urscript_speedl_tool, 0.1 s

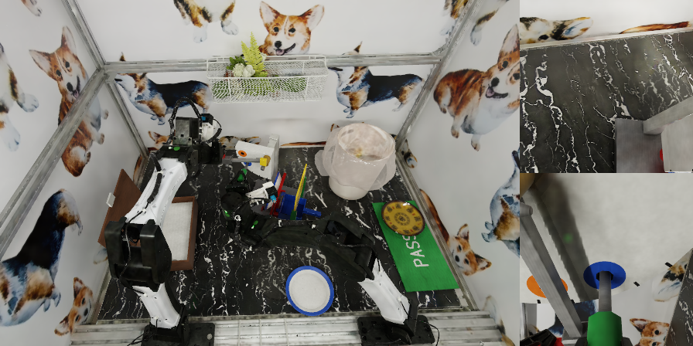R -67 677 543, 4 5 100, 12 99 -5, 18. L -137 630 609, 38 63 68, 92 -26 -28, 14. Camera 894, -1 77 63, 100 1 0

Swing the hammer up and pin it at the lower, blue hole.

speedl(in_tool([0.000, 0.000, 0.000, 0.00, 0.00, 0.00]), a=5) # right
rq_move(255) # right
speedl(in_tool([-0.051, -0.011, 0.051, -0.35, -0.01, -0.37]), a=5) # left
rq_move(255) # left
